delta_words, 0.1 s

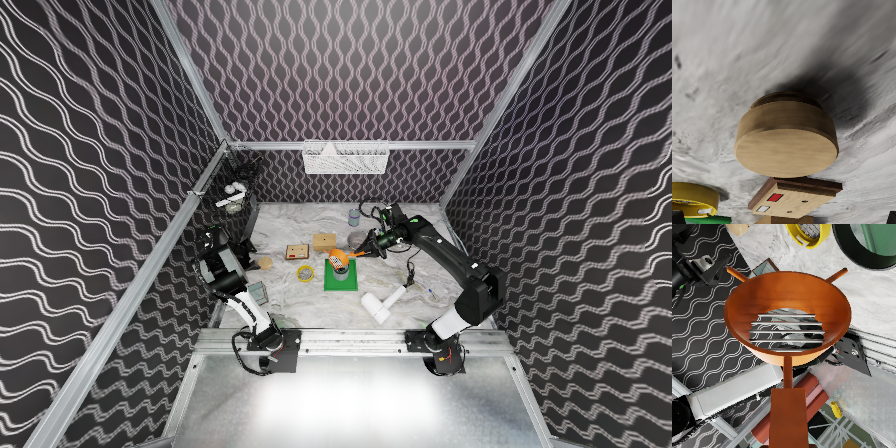R 78 640 375, -83 54 -15, 54 70 -47, 16. L -373 803 442, 38 91 17, -41 0 91, 92. Camera 887, -1 78 63, 100 1 0

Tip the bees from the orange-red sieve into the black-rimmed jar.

R left 9 down 3 near 14 tipaway 12 cw 3 tipright 8 close 7 L right 0 tipaway 0 open 1
